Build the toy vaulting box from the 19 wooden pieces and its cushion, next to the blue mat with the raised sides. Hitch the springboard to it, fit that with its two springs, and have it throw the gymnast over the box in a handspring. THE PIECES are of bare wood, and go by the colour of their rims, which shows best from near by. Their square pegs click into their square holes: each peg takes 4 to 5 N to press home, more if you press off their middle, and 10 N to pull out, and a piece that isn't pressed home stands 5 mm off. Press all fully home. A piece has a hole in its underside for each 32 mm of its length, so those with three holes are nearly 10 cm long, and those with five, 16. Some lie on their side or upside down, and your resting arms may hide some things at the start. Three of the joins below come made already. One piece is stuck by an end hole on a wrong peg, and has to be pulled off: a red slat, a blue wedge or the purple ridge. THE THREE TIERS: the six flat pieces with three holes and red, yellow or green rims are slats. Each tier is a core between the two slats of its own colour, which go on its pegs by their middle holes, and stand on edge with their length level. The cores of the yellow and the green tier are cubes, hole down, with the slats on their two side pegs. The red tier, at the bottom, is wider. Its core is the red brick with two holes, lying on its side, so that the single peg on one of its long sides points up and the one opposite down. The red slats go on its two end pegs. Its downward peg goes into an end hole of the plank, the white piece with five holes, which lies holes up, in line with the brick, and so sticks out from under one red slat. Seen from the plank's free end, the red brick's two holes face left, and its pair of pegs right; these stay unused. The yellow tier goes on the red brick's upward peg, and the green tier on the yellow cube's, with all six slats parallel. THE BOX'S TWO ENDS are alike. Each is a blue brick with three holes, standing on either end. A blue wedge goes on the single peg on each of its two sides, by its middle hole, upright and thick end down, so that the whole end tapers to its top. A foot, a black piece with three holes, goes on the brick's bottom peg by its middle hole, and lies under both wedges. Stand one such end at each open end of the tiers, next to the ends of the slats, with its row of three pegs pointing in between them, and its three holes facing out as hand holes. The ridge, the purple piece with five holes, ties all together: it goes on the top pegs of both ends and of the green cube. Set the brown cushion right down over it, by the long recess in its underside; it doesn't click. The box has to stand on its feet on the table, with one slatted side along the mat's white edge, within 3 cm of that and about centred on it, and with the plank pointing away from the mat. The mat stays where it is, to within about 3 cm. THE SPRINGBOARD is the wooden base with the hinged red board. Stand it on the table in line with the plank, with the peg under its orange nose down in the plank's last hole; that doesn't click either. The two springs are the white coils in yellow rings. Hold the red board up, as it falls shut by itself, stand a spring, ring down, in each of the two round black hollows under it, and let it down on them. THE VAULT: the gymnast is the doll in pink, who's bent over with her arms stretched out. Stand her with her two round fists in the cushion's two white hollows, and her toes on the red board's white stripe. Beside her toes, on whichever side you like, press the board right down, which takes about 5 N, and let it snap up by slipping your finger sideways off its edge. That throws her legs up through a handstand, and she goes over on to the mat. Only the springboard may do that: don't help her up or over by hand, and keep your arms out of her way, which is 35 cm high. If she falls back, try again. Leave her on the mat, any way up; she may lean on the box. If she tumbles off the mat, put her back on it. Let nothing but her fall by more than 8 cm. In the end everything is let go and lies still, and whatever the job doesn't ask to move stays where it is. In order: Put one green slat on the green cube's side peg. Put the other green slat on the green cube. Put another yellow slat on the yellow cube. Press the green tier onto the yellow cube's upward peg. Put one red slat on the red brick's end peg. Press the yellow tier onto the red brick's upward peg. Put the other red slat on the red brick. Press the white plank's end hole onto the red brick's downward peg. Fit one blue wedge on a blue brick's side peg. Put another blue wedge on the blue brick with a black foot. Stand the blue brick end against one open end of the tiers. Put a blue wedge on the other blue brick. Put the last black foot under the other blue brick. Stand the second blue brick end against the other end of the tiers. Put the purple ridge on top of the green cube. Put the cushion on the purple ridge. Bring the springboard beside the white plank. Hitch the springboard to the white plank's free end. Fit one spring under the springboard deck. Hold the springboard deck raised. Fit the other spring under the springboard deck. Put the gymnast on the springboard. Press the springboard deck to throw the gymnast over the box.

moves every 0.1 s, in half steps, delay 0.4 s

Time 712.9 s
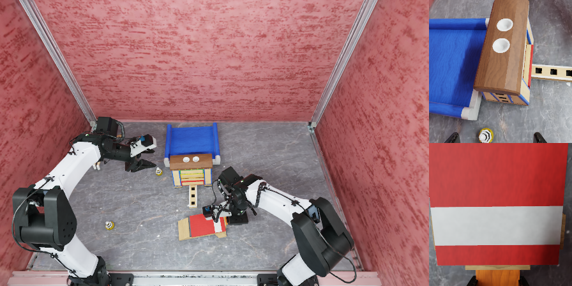C549 R515710336480598498488499599029 L444675383571566524521513403056

R490484495501498510490
R490484495501498508490
R490484495501498508490
R492484495499498508490
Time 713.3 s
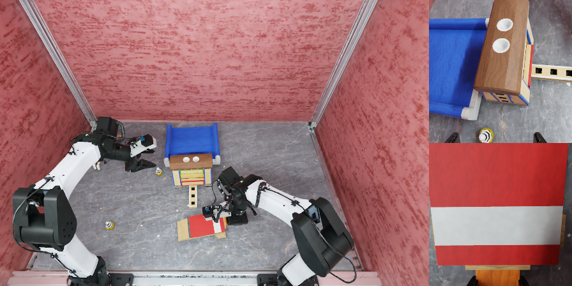C549 R514710335479598498488500599029 L444675383571566524521513403056

R492484497499498508490
R492484497499498508490
R492484497499498508490
R492484497501498508490
R492484497501498508490
R492484497501498508490
R494484497501498508490
R494484499501498508490
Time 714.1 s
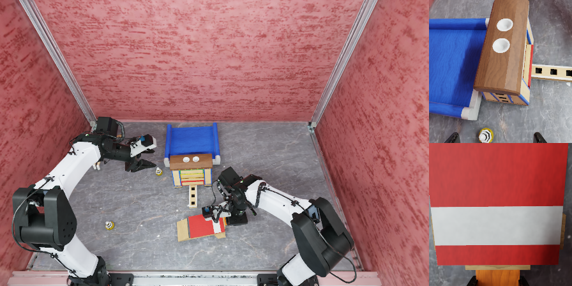C549 R514710335479598498487500599029 L444675383571566524521513403056

R494484499501498506490
R494484499501498506490
R494484499501498506490
R496484498501500506490
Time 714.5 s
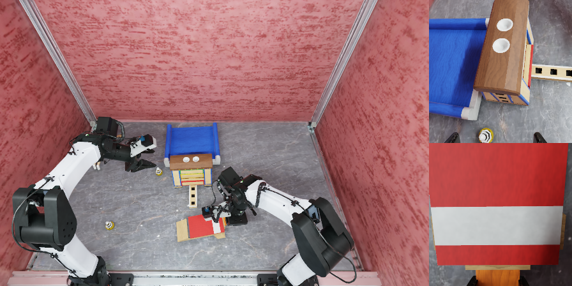C549 R513710335478597497487500599029 L444675383571566524521513403056

R496484498501500506490
R494484499501500506490
R494484499501500506490
R494484499501500506490
R496484498501500506490
R496484498501500506490
R496486498
R496488498
R496488498
R496488498
R498488498
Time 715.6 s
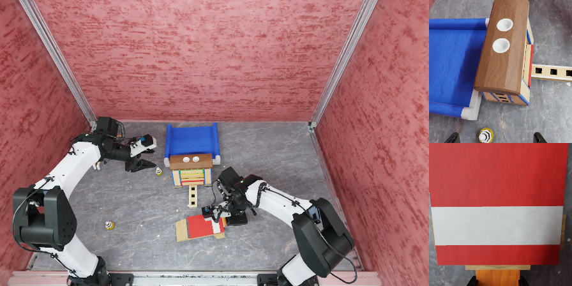C549 R513710335477597497487500599029 L444675383571566524521513403056

R498488498
R498488498
R496488498
R496488498
R498490498
R498492498
R498500500
R498508500
R500516500
R500522498
R500524498
R498520500
R498522502
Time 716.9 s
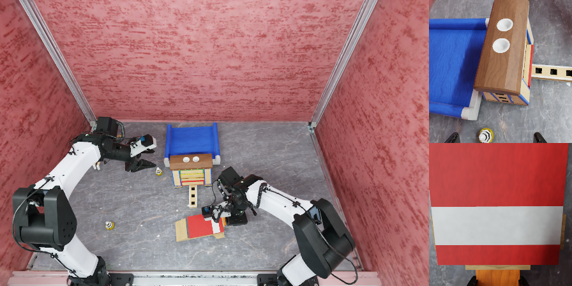C549 R513710335476597498487499599029 L444675383571566524521513403056

R498524502
R500524500498500500490
R500522500
R500520500
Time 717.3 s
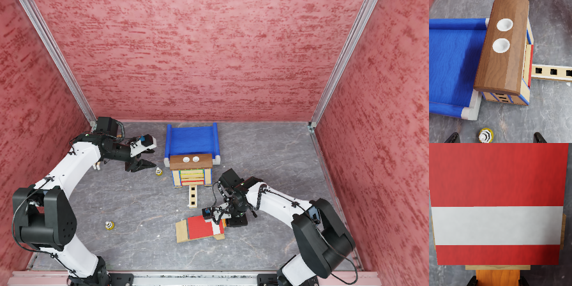C549 R513711335475597498487498599029 L444675383571566524521513403056

R502518500
R502518498
R502516498
R502516498
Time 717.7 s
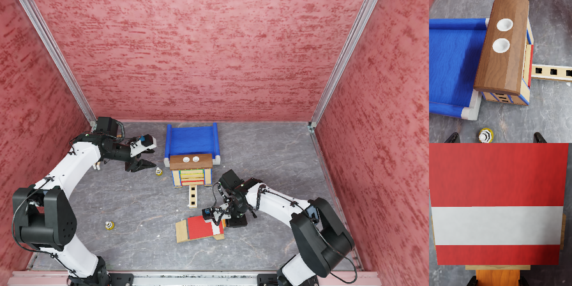C549 R513713335475597499487498599029 L444675383571566524521513403056

R502516498
R502514498
R504514498
R504514498
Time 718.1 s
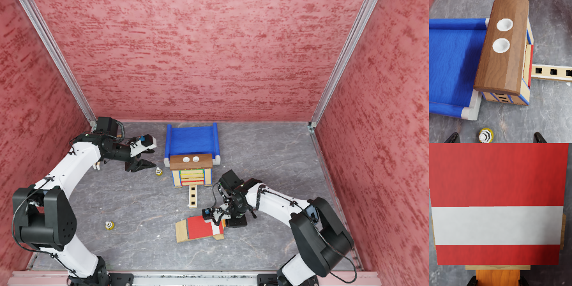C549 R513713335475597499487498599029 L444675383571566524521513403056

R504514498
R504514496
R504514496
R502512498
R502510500
R500510500
R500508500
R500508500
R502508500
R502508500
R500508498
R500508498
R500508498
R500508498
R502508498
R502508498
R502506498
R502504500
R504504500
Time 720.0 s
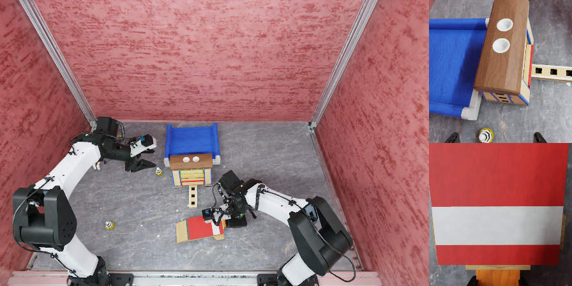C549 R513714335475597498487499599029 L444675383571566524521513403056

R504504500500502498527
R504504500500502498527
R504504500500502498523
R506506497
R508506497
